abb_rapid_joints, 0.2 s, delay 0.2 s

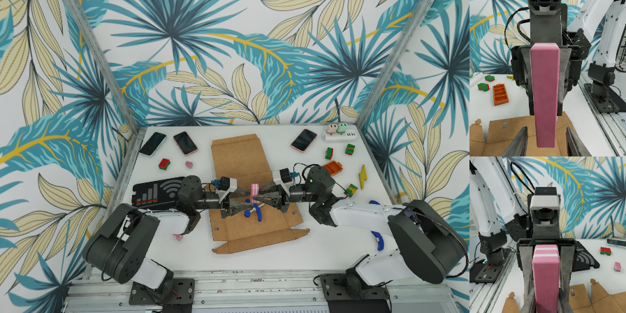R joints 32 82 31 50 -58 -2, 223 0 230, 0 100 0, 100 0 0, 17. L joints -27 86 25 60 63 1, 222 24 201, 0 -100 -1, -100 0 1, 36. Camera -128 65 859, 62 0 -78, -2 -100 -2
T_ROB_R: MoveAbsJ [32.3,82.1,31.3,50.1,-58.0,-2.2], vmax, fine, tool0;
T_ROB_R: g_MoveTo 16.7;
T_ROB_L: MoveAbsJ [-27.3,85.5,25.1,59.9,62.5,1.2], vmax, fine, tool0;
T_ROB_L: g_MoveTo 36.3;

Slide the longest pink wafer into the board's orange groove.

T_ROB_R: MoveAbsJ [32.2,82.2,31.3,50.3,-57.6,-2.4], vmax, fine, tool0;
T_ROB_R: g_MoveTo 0.9;
T_ROB_L: MoveAbsJ [-27.4,85.4,25.6,59.6,62.2,1.5], vmax, fine, tool0;
T_ROB_L: g_MoveTo 8.5;
